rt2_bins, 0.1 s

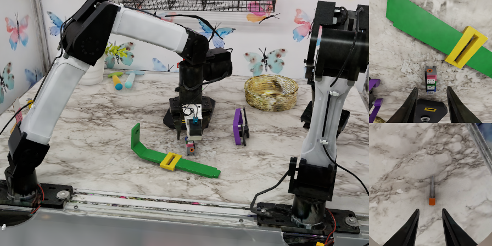R 289 -379 44, 38 -19 -91, -48 -88 -1, 42. L 242 -33 51, 0 1 -100, -24 97 1, 49. Camera -722 -154 617, 87 12 -48, 14 -99 0

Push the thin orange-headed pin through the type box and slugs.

0 128 128 128 128 129 127 139 128 128 128 128 128 128 118
